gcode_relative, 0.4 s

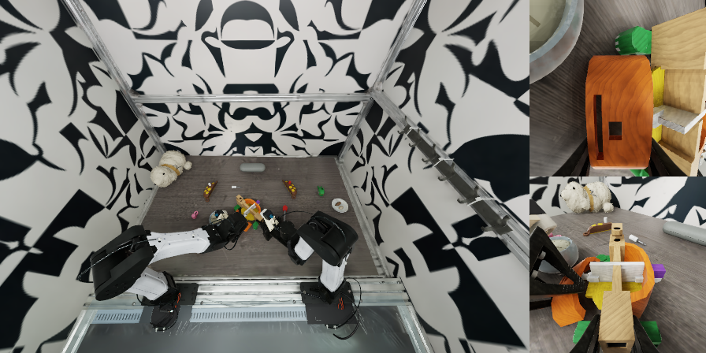R 284 -46 58, 67 69 -27, 72 -70 1, 26. L 271 44 37, 60 -26 -76, 53 -57 62, 47. Camera -54 -57 801, 63 -1 -78, -1 -100 1

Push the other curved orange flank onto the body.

T1 G91 G1 X0.0 Y0.0 Z0.0 A0.0 B0.0 C0.0 S0.0
T2 G91 G1 X-0.4 Y0.0 Z2.7 A-0.1 B-0.1 C0.0 S1.9
